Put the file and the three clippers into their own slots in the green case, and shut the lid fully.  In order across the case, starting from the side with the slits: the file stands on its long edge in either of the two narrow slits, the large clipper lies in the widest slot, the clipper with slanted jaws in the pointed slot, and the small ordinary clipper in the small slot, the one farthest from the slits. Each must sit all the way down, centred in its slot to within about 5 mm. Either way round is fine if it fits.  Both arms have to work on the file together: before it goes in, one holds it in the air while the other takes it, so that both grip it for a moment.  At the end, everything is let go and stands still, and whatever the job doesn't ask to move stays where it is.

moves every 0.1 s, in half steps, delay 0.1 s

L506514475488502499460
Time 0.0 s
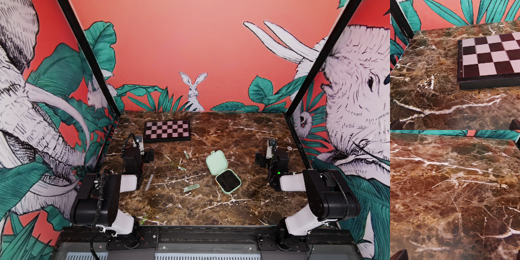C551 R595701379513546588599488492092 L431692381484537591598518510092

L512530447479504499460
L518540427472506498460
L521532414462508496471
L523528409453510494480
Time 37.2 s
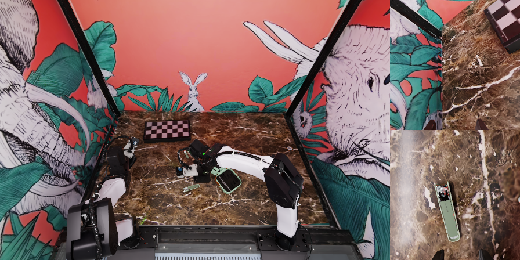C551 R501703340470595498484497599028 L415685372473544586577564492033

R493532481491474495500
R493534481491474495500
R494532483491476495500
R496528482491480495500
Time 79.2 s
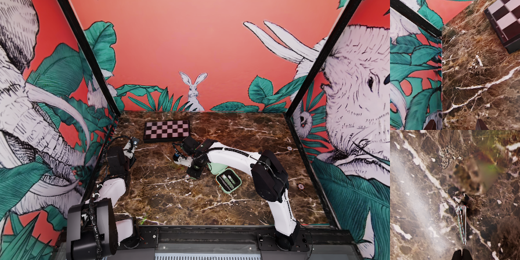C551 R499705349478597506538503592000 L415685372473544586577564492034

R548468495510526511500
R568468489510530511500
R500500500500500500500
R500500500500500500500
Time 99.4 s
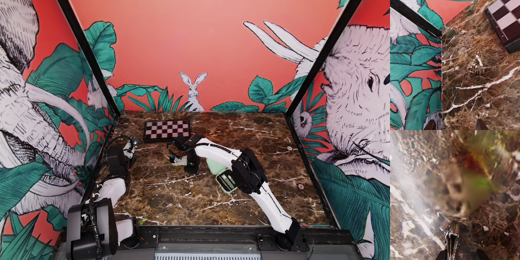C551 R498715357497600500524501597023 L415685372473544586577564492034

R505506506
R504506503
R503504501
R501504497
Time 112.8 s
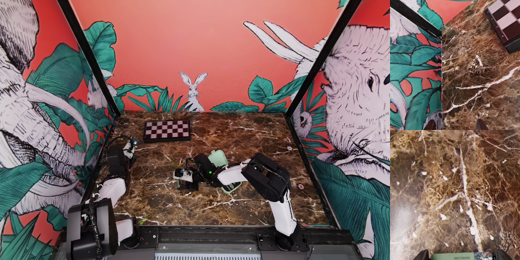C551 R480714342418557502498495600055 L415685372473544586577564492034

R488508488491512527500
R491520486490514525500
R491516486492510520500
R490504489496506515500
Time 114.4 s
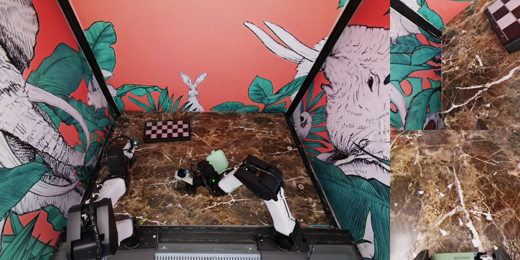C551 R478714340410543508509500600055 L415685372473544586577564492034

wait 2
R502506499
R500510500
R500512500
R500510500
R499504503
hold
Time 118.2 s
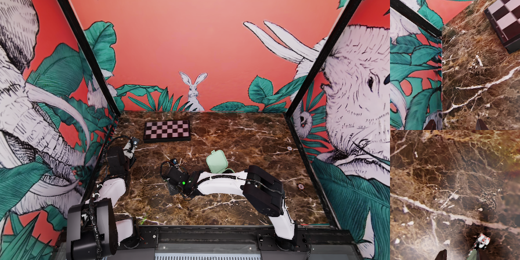C551 R476709339466584541590518539024 L415685372473544586577564492034

R530498492475554467500
R536500492476554465500
R540502492476554463500
R547502491475554461500
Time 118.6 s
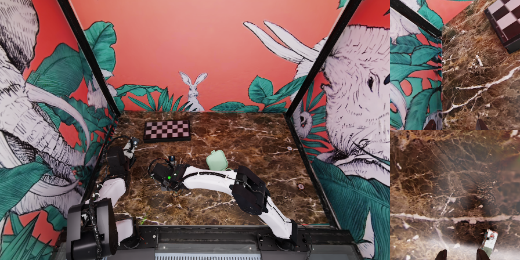C551 R472708340483591537598513513024 L415685372473544586577564492034

R552502488482540467500
R559502485488526470500
R560500487492514475500
R543494493497508484500
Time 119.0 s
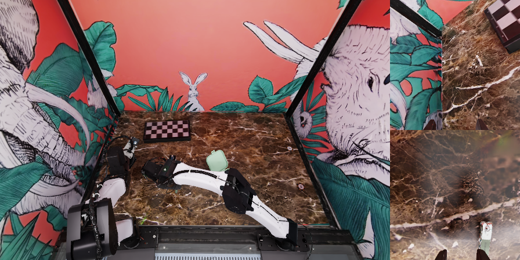C551 R474709339498595530600504495024 L415685372473544586577564492034

R530492499498504487500
R524492499499504489500
R521492501500502491500
R515494504502502495500
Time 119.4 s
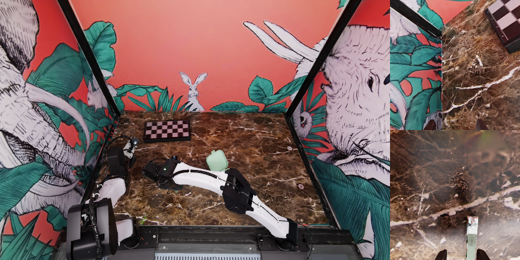C551 R476709338502596529600500493024 L415685372473544586577564492034

R511500504
R508500503
R504500500
hold
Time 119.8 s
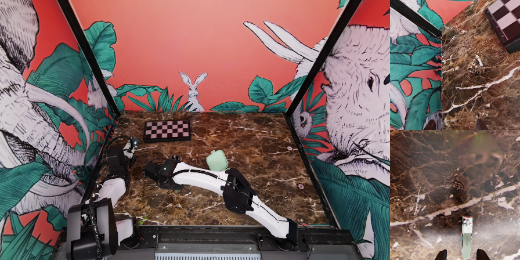C551 R478708339503596529600499492024 L415685372473544586577564492034

hold
hold
hold
R496494502
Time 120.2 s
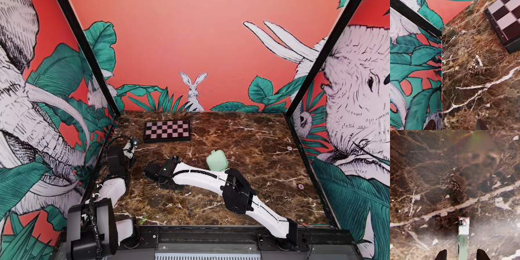C551 R478709338505595529600497492024 L415685372473544586577564492034

R496494502
R496494502
R498494501
R498494501
R498494501
R497494499
R498496501
R498496501
R498496501
R498508496
R499518494
R499524494
R497522495502502504500
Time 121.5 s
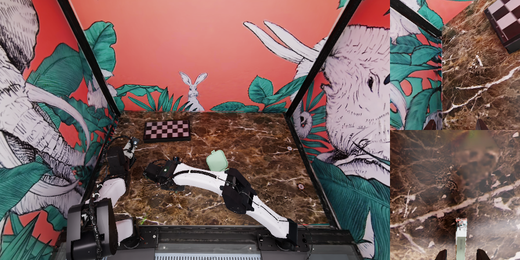C551 R479711338506596529600496492024 L415685372473544586577564492034

R492510497
R492506502
R491504504503502505500
R495508504
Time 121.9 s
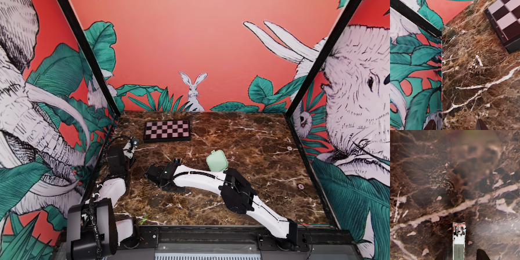C551 R479715338505595529600497492024 L415685372473544586577564492034

R499512507
R499510507
R498506505
R497502504
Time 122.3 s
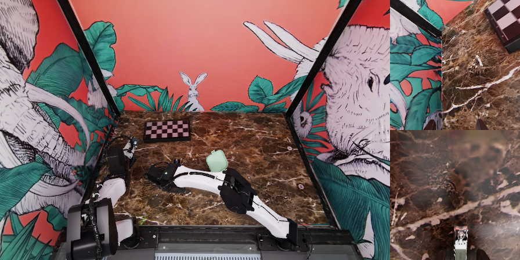C551 R479716338505595529600498491024 L415685372473544586577564492034

hold
hold
hold
R499500494
R498502487
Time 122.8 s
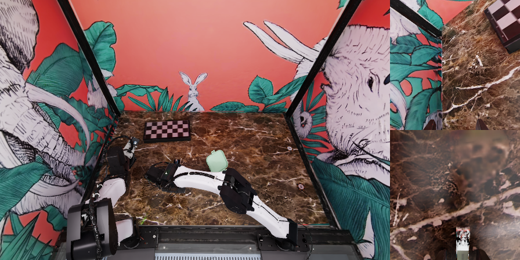C551 R479716338504595530600498491024 L415685372473544586577564492034

R499500489
R498496496
R496494495
R496494497
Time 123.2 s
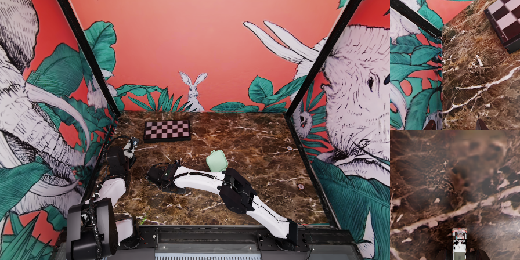C551 R480717338505595529600498491024 L415685372473544586577564492034

R496494497
R496494495
R496494497
R496496497
R496498497
R496498497
hold
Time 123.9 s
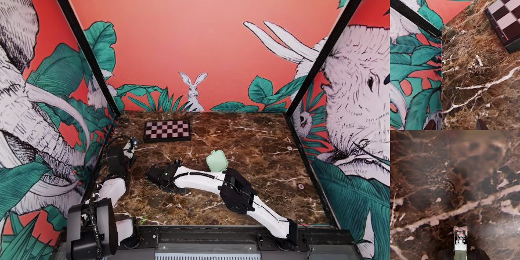C551 R479717338505595530600498491024 L415685372473544586577564492034

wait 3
R500500500
R498502501
R498502501498500501476
R500502500498500501476
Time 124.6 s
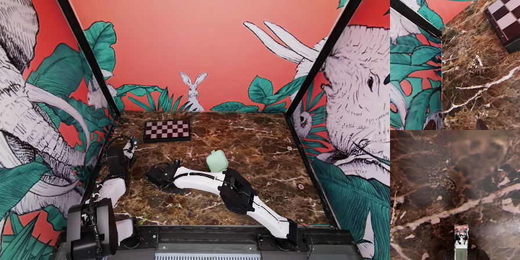C551 R479717337505595530600498491017 L415685372473544586577564492034

R500502500498500501490
R500502500498500501490
R500502500498500501490
R502472499
R504444498
R527418509498492501490
R552404520500486500490
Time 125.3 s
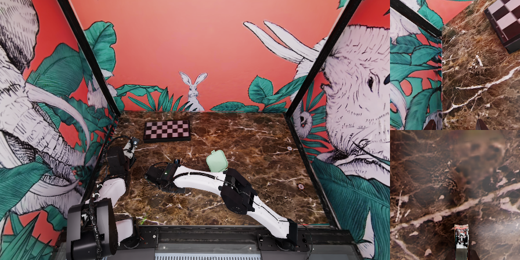C551 R479712338503595530600500491010 L415685372473544586577564492034

R579426522499478498490
R595460523497476495490
R596494520495472494490
R555510513494478496490
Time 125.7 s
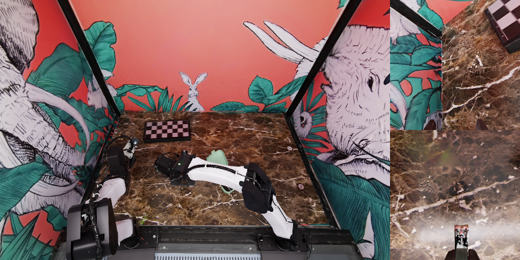C551 R491699340501595531600499498010 L415685372473544586577564492034

R546512509496474500490
R550510512497472504490
R573510509496468502490
R553500512497474504490
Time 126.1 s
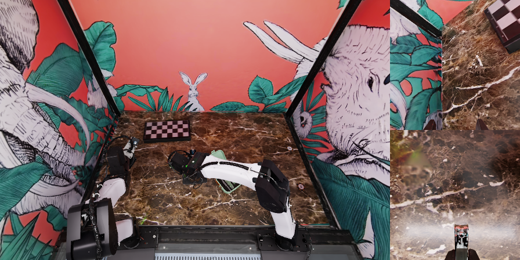C551 R503700341501595530600496509010 L415685372473544586577564492034

R551500518498474505490
R555506513498472505490
R573514509496470502490
R553508508497474504490
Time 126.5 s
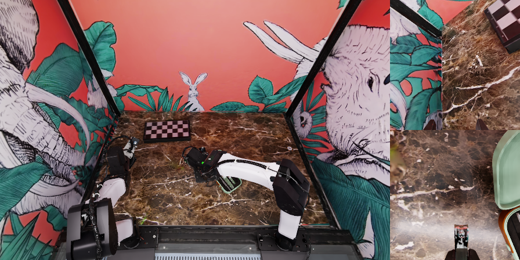C551 R515699344497596529598497518010 L415685372473544586577564492034

R551506513498472505490
R554512512498468505490
R571516508496464502490
R555512509497470504490
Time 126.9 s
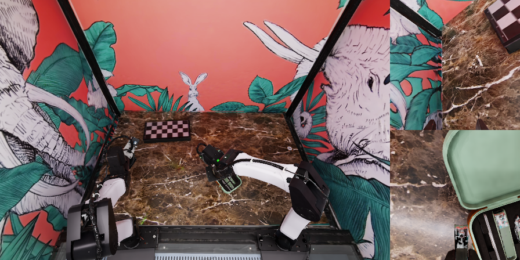C551 R527699346494596529596498528010 L415685372473544586577564492034

R550514512497470504490
R554520510497470504490
R563526507497470504490
R553522508497474504490
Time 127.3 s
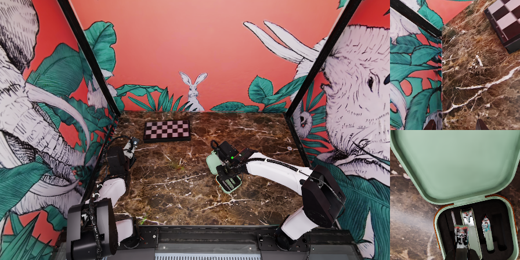C551 R538700348491596528593497538010 L415685372473544586577564492034

R532528507498474505490
R516534506498472505490
R513542500498474505490
R510538502498478505490
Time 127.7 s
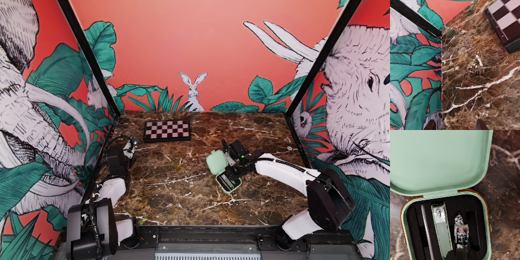C551 R547703349490596526589497545010 L415685372473544586577564492034

R507530505499482507490
R501524506499484507490
R501524502499486507490
R502526499498486505490
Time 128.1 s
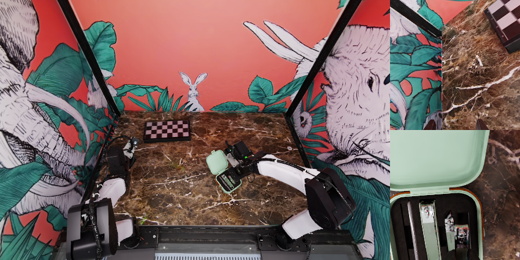C551 R549706350488596526586497551010 L415685372473544586577564492034

R504528498496488506490
R502526499496488506490
R499522498496490506490
R496520495496492506490
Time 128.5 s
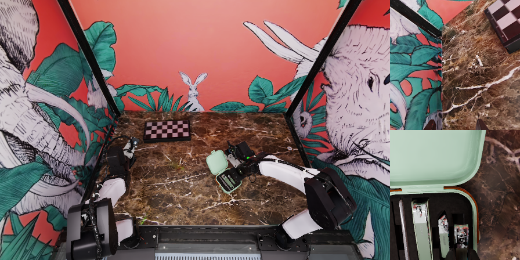C551 R551707350487596526584497554010 L415685372473544586577564492034

R493518495496494506490
R493518495495496504490
R493518495495496504490
R493518495495496504490
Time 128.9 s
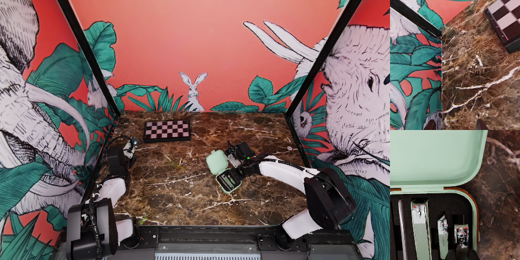C551 R551708350486595526584497555010 L415685372473544586577564492034

R495516494495496504490
R497514495495498503490
R499510498
R500506500
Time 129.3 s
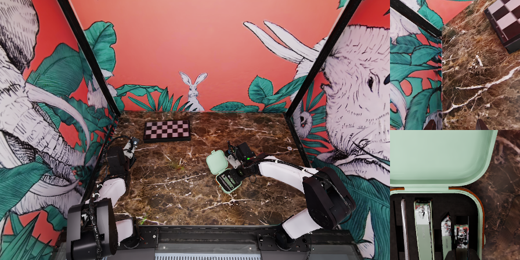C551 R550709350484596525583499556010 L415685372473544586577564492034

hold
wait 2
R503502501
R504508500
R504510500
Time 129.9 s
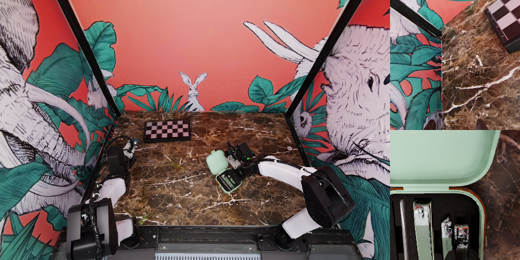C551 R550710350484596524583500556010 L415685372473544586577564492034

R505514497
R504514498
R502514499
R500514500
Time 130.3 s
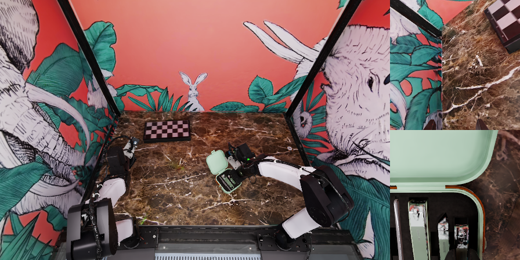C551 R551712350484596524583500556010 L415685372473544586577564492034

R500514500
R500512500
R500512500
R500508500
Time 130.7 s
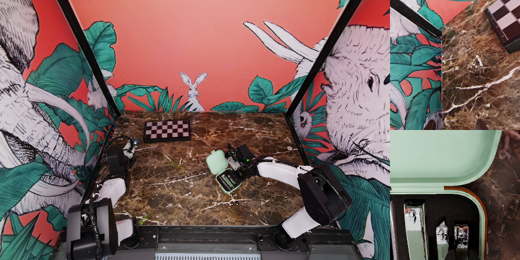C551 R551713350484596524583500556010 L415685372473544586577564492034

R499506498
R501504497
hold
R501504497
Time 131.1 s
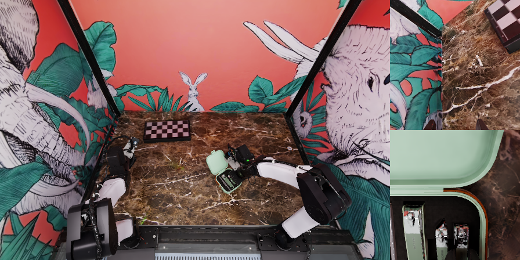C551 R551714350484596524583500556010 L415685372473544586577564492034

hold
hold
R501502497500498500514
R501502497500498500505
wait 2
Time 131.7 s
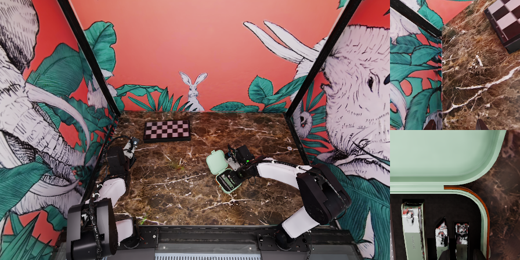C551 R551715350484596524583500556017 L415685372473544586577564492034

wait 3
R502492499
R503486496
R501464497500500500505
R502442499500500500505
R497418504
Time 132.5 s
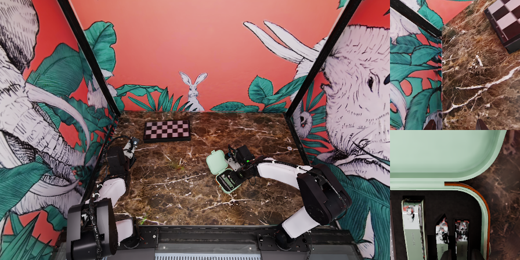C551 R551714349484596523582500557018 L415685372473544586577564492034

R495404509
R499430503
R504460494
R506484488
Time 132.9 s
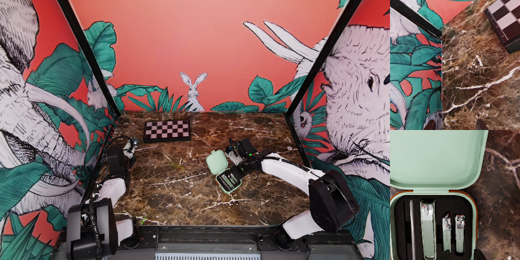C551 R550703351483595525582500557019 L415685372473544586577564492034

R504486494
R500484500
R497482504
R496484506
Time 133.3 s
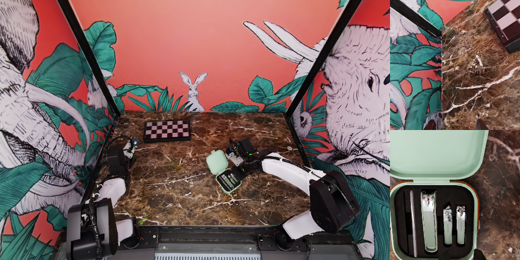C551 R551703349484596522582500557019 L415685372473544586577564492034

R498490505
R499496503
hold
hold
